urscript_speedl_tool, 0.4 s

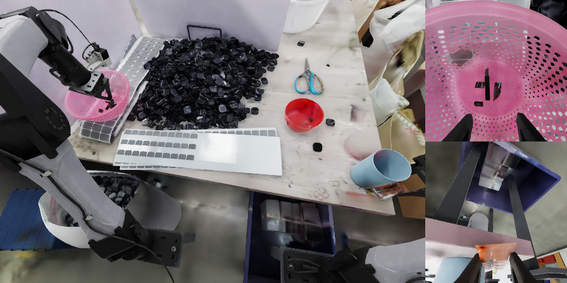R 453 534 108, -39 91 -12, 27 -1 -96, 34. L -399 445 402, -1 99 14, 95 6 -31, 52. Camera 553, -7 90 44, 100 8 0

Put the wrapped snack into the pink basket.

speedl(in_tool([-0.015, 0.022, -0.109, 0.14, 0.32, 0.02]), a=5) # right
rq_move(173) # right
speedl(in_tool([0.010, 0.153, -0.087, -0.42, 0.14, 0.51]), a=5) # left
rq_move(111) # left
